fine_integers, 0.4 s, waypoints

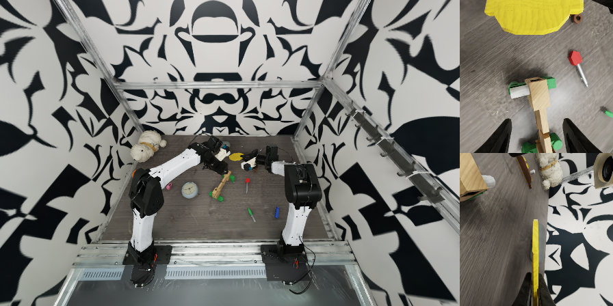R 473 -142 110, 42 86 -30, 43 10 90, 5. L 375 -25 115, 12 -41 -90, -59 -76 27, 53. Camera -54 -57 801, 63 -1 -78, -1 -100 1
47325,-14179,10960,9691,22874,18186,478,37503,-2496,11540,26222,-8287,3506,5292

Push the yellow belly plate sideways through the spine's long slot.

46424,-16020,13266,9346,23085,18277,0,32329,-657,13055,27884,-7824,3677,5228
